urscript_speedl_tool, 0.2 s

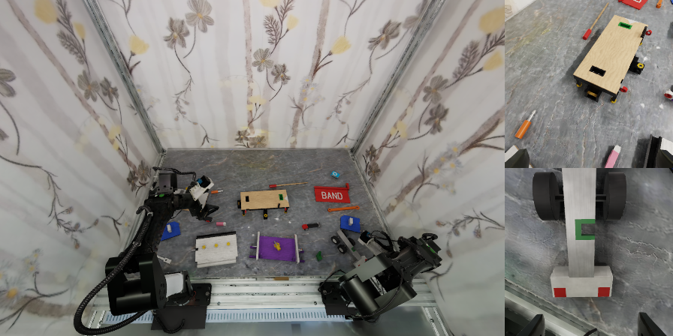R 465 832 225, -13 96 23, 83 -2 55, 68. L -160 717 430, 69 59 42, 52 0 -85, 94. Camera 893, 1 77 64, 100 -1 0

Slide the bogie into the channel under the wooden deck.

speedl(in_tool([0.000, 0.000, 0.000, 0.00, 0.01, 0.01]), a=5) # right
rq_move(73) # right
speedl(in_tool([-0.005, -0.008, -0.002, 0.03, -0.04, 0.00]), a=5) # left
rq_move(0) # left
